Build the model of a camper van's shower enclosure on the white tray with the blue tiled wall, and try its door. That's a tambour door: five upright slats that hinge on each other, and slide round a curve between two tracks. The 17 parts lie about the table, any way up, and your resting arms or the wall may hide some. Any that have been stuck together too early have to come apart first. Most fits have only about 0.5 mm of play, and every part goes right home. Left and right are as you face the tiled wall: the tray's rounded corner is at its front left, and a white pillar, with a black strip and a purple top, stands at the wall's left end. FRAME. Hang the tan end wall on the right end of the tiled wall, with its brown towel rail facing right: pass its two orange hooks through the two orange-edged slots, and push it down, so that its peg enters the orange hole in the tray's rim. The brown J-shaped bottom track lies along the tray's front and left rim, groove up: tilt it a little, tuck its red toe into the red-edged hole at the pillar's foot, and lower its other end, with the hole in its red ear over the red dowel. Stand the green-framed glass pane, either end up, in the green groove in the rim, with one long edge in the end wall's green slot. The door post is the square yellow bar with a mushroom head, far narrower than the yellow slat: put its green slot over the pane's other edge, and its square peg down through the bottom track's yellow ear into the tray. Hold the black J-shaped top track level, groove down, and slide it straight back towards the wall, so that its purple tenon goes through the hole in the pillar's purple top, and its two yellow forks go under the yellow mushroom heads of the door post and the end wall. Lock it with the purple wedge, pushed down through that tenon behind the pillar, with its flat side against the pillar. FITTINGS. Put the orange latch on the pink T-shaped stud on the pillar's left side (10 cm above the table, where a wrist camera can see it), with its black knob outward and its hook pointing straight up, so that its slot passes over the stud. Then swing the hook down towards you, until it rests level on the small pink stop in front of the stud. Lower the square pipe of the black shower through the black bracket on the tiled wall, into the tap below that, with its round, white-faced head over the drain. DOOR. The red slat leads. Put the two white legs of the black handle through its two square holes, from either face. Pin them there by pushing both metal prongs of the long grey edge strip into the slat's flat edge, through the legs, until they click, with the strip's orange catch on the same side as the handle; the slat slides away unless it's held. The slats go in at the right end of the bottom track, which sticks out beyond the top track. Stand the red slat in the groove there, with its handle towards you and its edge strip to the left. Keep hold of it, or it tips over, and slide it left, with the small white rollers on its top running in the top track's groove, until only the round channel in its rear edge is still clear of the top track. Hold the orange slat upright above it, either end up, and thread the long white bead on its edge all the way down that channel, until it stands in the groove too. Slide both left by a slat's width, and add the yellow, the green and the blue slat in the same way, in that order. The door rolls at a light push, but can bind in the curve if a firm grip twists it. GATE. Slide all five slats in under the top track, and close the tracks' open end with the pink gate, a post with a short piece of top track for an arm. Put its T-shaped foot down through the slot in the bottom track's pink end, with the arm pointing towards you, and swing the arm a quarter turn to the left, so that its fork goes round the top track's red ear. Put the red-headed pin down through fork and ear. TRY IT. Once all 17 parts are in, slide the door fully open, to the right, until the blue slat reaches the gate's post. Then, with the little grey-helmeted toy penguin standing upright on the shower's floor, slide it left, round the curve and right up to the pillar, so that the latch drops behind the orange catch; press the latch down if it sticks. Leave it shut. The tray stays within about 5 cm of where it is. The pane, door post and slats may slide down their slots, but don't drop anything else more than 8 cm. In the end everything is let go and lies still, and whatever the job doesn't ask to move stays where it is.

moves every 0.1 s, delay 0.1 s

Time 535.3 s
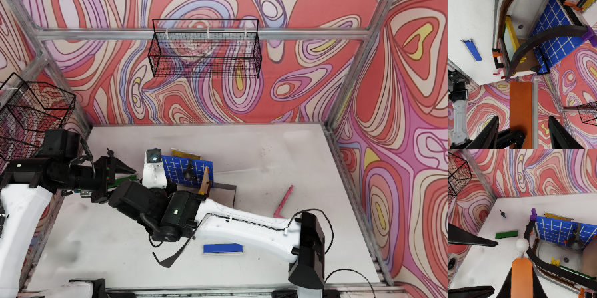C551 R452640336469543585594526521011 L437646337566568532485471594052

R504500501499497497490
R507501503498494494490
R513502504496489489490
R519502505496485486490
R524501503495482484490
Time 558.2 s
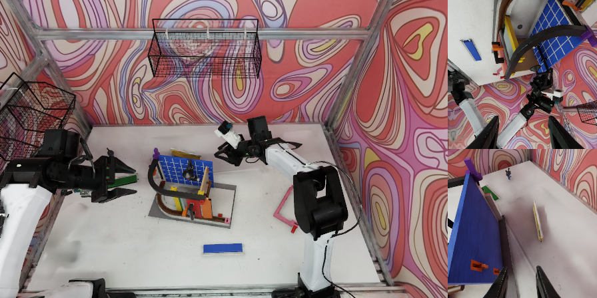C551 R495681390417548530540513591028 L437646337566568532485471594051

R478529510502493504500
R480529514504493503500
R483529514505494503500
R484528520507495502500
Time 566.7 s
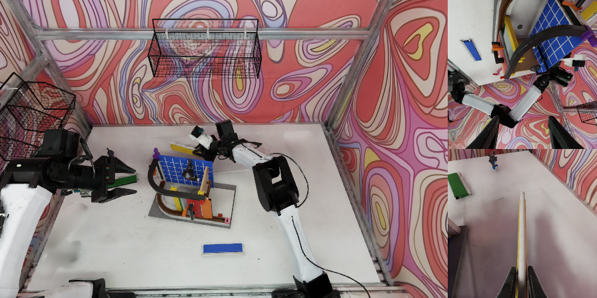C551 R472701409418548531536500593011 L437646337566568532485471594051

hold
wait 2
R498498499505500499490 L494498506504497501500
R497497499510501497490 L487495511508495501500
R498491499516503494490 L479493518515493502495
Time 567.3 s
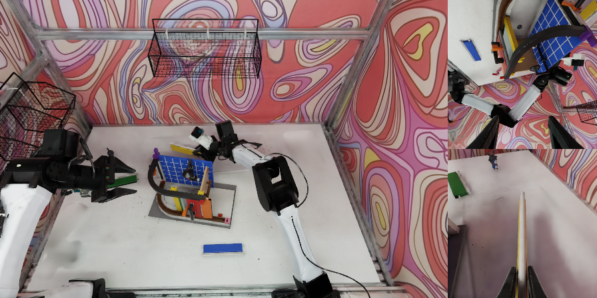C551 R472703408418548531536499593011 L435646338565567534483469593051

R498479502523505492490 L474492522519492504495
R500458508528507491490 L478498526523494505493
R504442513531509491490 L483502530525496507495
R509434517532510490490 L493511531527500507492
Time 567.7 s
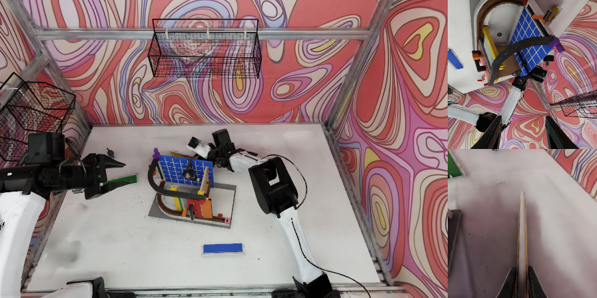C551 R471705405425551543537480590011 L428648344560561551476453585041

R513430519532512490490 L501513532529502507494
R517428518530512488490 L508514531531503505491
R519428516529513487490 L514511529533503504494
R519426511527511486490 L517505528533502502494
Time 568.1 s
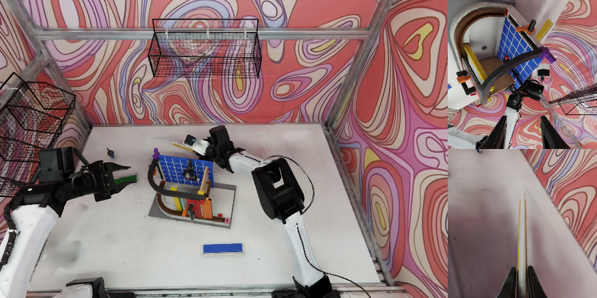C551 R473691407435547560540454579011 L431660350560553560481436575031

R519426506525510486490 L516499527532500499500
R517435504520509488490 L511490525529498498500
R514439495517505486490 L518487526526497498500
R511443488515502484490 L527485527525497497500
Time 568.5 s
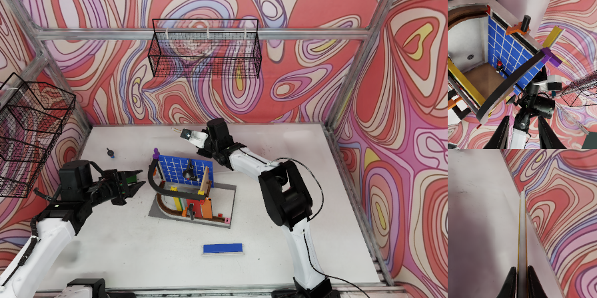C551 R475678407442541570538438568011 L435665354561541568480425563029

R509450486512501485490 L528487525521497497500
R503448479511499485490 L514489520515496497500
R500448473510498485490 L502484515512495498500
R499448471510497485490 L497481511511495499500
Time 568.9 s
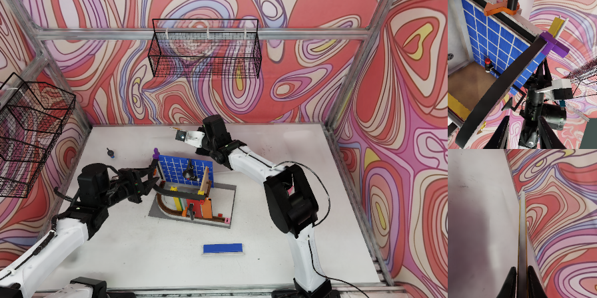C551 R474671401446545571525429565011 L443666358562532571480419554029

R497446468509498487490 L498486507508497499500
R497446467509498489490 L499490504506498499500
R498448466508499489490 L500492503505499499500
R499450464508500490490 L500494502504499500500
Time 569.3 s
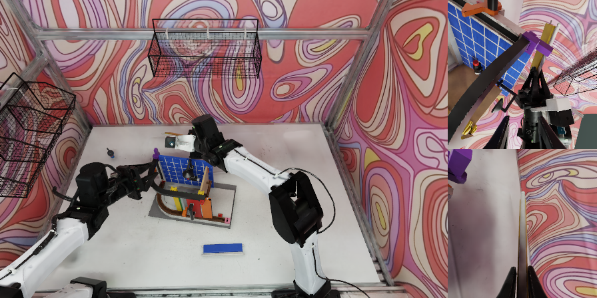C551 R469663390446549569512424564011 L443663360561528574478416550029

R499451463508500491490 L500497501
R501453463508500491490
R501454462508500491490
R502456461508500491490
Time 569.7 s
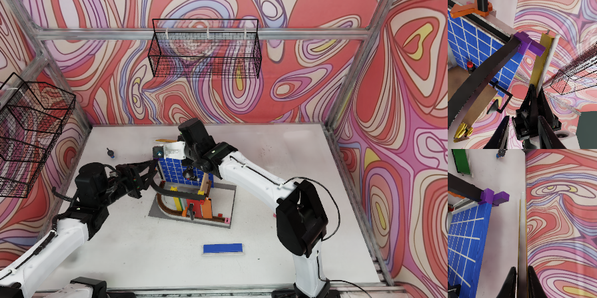C551 R463656376447552567500421561011 L442663360560527575478415548029

R503458461508500490490
R505466460507500487490
R508474460507500484490
R511483466505501484490
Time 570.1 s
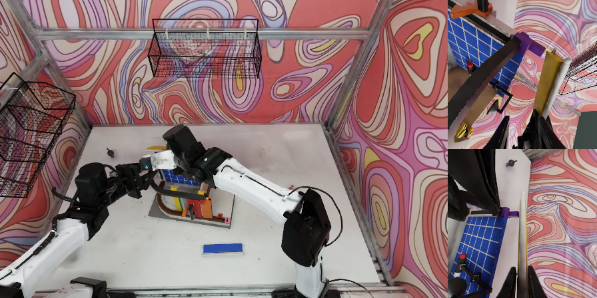C551 R459652363450556567487419558011 L442663360560527575478415548029

R516487473506503484490
R519485481506505485490
R517484481506505486490
R516482484507505489490
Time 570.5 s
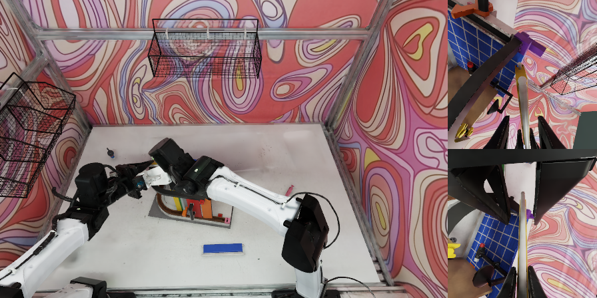C551 R459654355458561567476421557011 L442663360560527575478415548029

R517482489508508490490
R518484493509511491490
R518484493510512492490
R517486494509513492490
